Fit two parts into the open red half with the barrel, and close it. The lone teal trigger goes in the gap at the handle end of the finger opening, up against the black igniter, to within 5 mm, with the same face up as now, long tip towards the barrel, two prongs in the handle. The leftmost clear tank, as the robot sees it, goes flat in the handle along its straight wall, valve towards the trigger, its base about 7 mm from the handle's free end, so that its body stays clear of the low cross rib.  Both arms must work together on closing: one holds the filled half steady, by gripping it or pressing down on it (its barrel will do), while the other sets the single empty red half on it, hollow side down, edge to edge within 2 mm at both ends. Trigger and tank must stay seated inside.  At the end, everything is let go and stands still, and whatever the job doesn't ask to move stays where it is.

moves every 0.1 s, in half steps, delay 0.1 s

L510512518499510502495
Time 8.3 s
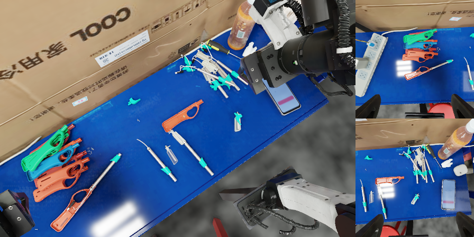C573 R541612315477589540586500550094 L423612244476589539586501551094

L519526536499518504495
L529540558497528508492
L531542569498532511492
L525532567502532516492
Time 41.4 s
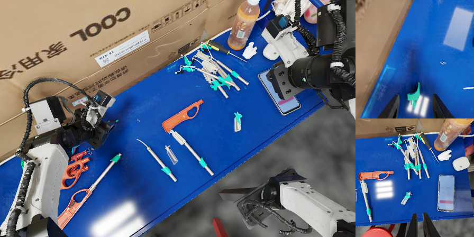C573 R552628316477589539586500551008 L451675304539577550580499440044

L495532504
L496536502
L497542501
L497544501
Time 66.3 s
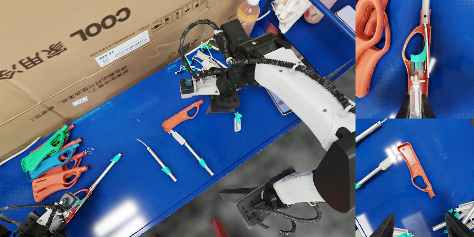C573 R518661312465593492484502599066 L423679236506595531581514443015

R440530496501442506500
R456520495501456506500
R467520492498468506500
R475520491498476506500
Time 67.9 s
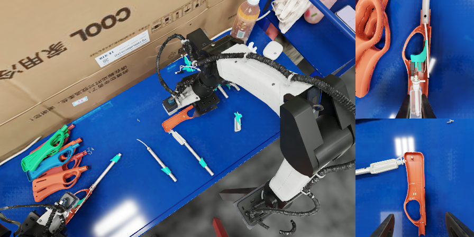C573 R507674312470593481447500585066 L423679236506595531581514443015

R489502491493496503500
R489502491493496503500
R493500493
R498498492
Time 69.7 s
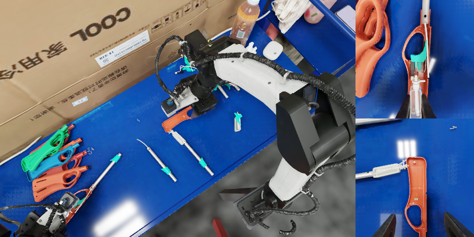C573 R506675311469592478445502584061 L423679236506595531581514443015

R504532501 L509506494
R501530506 L509508494499500497500
R502532504 L510510492
R502532504 L512510493
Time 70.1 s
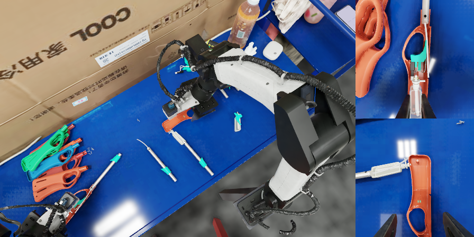C573 R507678310468592478445501584060 L423679236506595531581514443015

R503534502 L514512490
R503534502 L515514491498500496500
R504530501 L513512492
R504524501500502500495 L510508492
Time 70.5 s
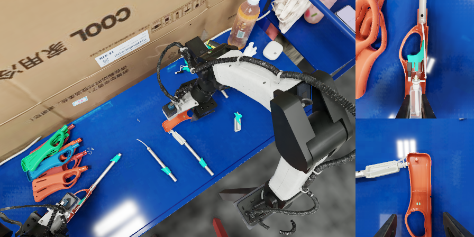C573 R507680310468592478445501584060 L423680236507595531581513443015

R503520499501502498495 L509508494
R503518499501502498492 L509508494
R504518501500502500492 L509508494
R504518501500502500492 L509506494
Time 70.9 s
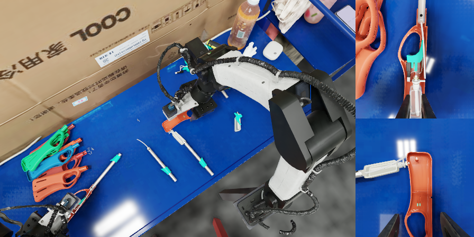C573 R507681310468592478445501584051 L424680235507595530581512442015

R504516501500502500492 L504504498
R503510499500502500492
R502504501502500501492
R501500503500500500492
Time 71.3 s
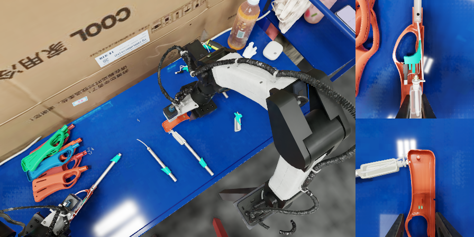C573 R507683310468592478445501584040 L425681235508595530581511442015

R500500500500500500492
R500500500500500500495
R500500500500500500495
R500500500500500500506
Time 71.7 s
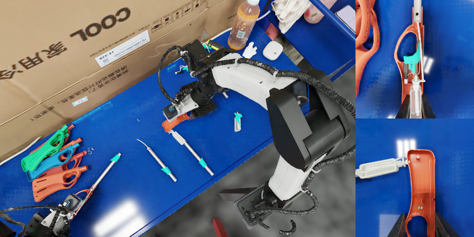C573 R507683310468592478445501584038 L425681235508595530581511442015

hold
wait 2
R498472499500502500500 L500498500500500500514
R498444499497504501500 L500498500500500500511
R493432493488516504500 L500498500500500500507
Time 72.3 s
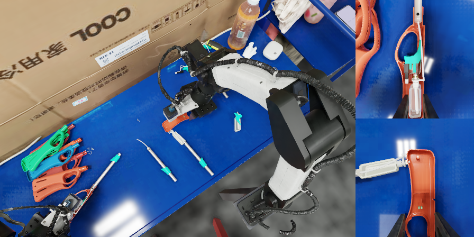C573 R507683310468592478445501584038 L425681235508595530581511442023

R486420488481528507500
R482420481476538511500 L500486500
R481422478472542513500 L500474500
R478422478470544513500 L507456504500496493500
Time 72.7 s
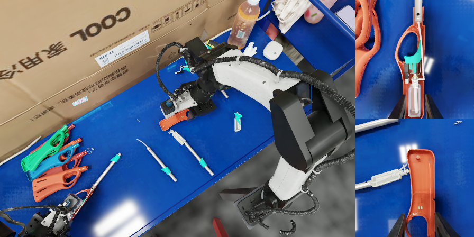C573 R505678308465590473455509589038 L425681235508595530581512442026

R477424480467544514500 L512440510500492486500
R477426480465544513500 L523442523499486473526
R477424480463544512500 L541452529499478461525
R476420482463542512500 L556464532497474450513
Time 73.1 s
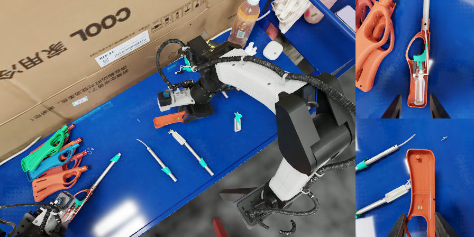C573 R502674305456583467472522593038 L424674237509594532584510446044

R476420482462542511500 L563472535497472443500
R476420482462540511500 L565476536495470439500
R478418483462540511500 L564474537495470439500
R477416485462538511500 L563472539496470437500
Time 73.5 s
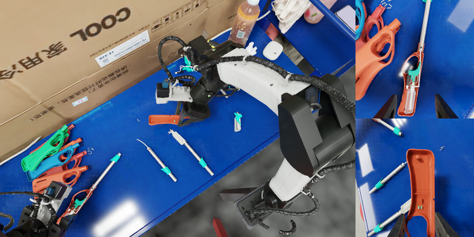C573 R500669301448576461490540591038 L430670241524591534590492457051

R478416483460536510500 L562470541497470438500
R476418482458536509500 L562468541497468438500
R476420482456534509500 L561466542496470440500
R477418480456532509500 L560464544496470437500
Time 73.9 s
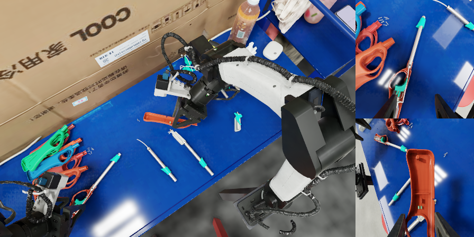C573 R496663298439566455506560580038 L437666247542582540590468472051

R478418478454530508500 L559464546496470437500
R478418478455530506500 L557464545496470437500
R477418477453528505500 L557462545496470437500
R478418476453526505500 L556462546496470437500
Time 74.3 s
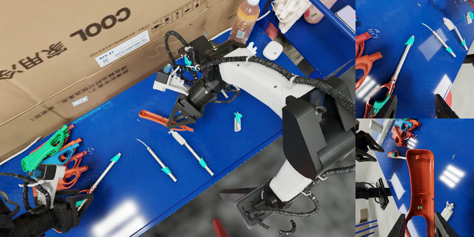C573 R494658296433557452516574565038 L443663252552572546585450483051

R479420474451524506500 L557464545494470436500
R478422471449522505500 L557468545494470436500
R479422467447520504500 L555472543496470437500
R480424465447518504500 L550470545497470438500
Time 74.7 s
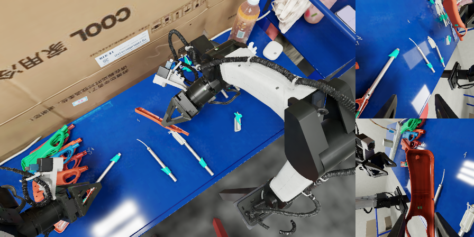C573 R491653295427545449523587544038 L450658258562558553570429496051

R481424464447516504500 L545464549500468442500
R481428466446514503500 L542456552505468446500
R480428468447512504500 L541452554506470447500
R479428470448510502500 L537450556506470447500
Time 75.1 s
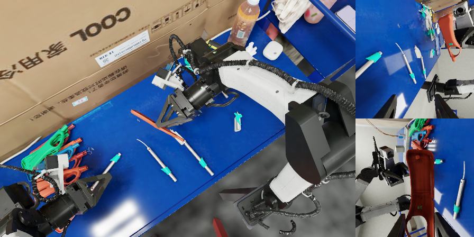C573 R488647291423533445529594517038 L457656262565543562549413508051

R479428470450510503500 L532450557506472447500
R484436477465506506500 L531446559508472448500
R491446485480504508500 L527440561510472449500
R494454491493502510500 L528434564511472450500
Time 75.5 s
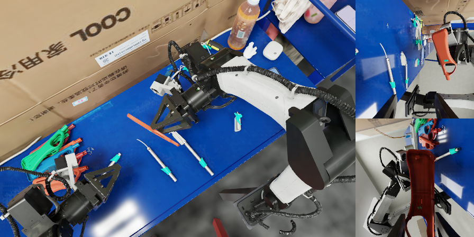C573 R486642288421522443532594492038 L465655268563528573521404518051

R496462492500500512500 L526428565513470451500
R498462492502498511500 L525426564515468455500
R498464492504498512500 L518430560515466459500
R498468492503498509500 L508438553514468464500
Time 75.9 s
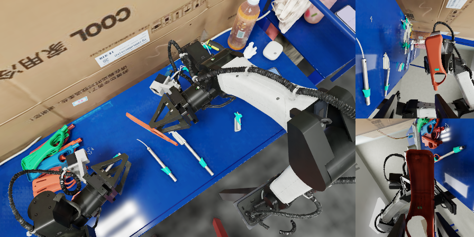C573 R485641288420520443531594489038 L471651273561516578500402520051

R500474493504498508500 L495446540514474476500
R499486497 L494452534514476483500
L497464529512480486500
L504472527508482484500
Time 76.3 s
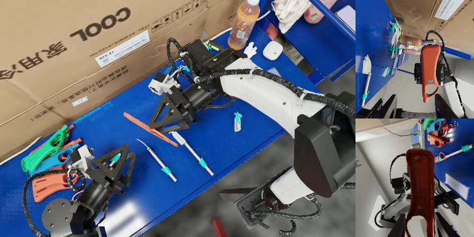C573 R485638286420518443527596491038 L473645277554506584485403517051

L502478526508482484500
L501478524507482486500
L501478524507482486500
L497478519508484491500
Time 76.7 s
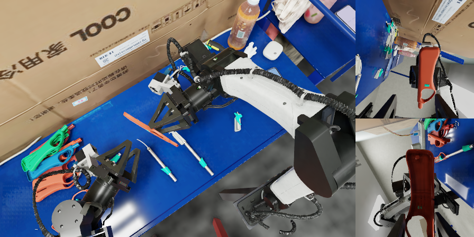C573 R485637286420518443527596492038 L475644279550503586476404517051

R499504502 L495484516508488496500
R499506502 L492488512508490498500
R499506502 L496488509508492498500
R499504502 L496490509507494500500
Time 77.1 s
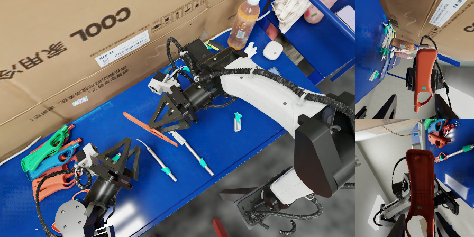C573 R485637287420518443527596492038 L474643280548502588474405517051

R499504502 L497490508507494500500
R499504502 L497490508507496500500
R499504502 L499490504506496502500
R499504502 L499492502
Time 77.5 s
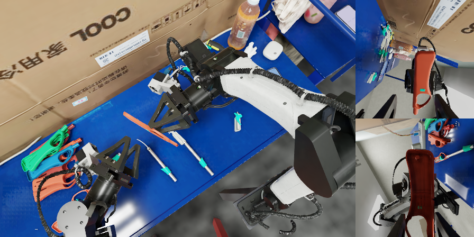C573 R485637287420518443527596492038 L474643281546500589473405514051

R499504502 L500494500
R499504502 L500496500
R499504502
R499504502
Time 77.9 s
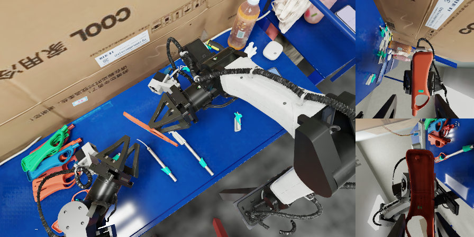C573 R485637287420518443527596492038 L474642282545500589473405513051

hold
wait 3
L509494515503504502495
L513490528505506503495
L515486539507506504500
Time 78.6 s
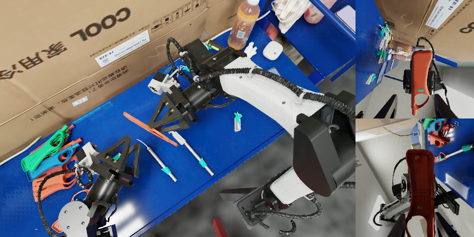C573 R485637287420518442527596491038 L475642282546500589473405513048

L507486543507504504500
L501490534507502504500
L500494529
L503496528
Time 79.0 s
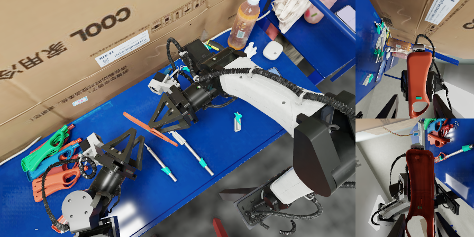C573 R485637287420518442527596491038 L477641286549498587474404513047

L505496529
L504496531
L500498526
L498498525
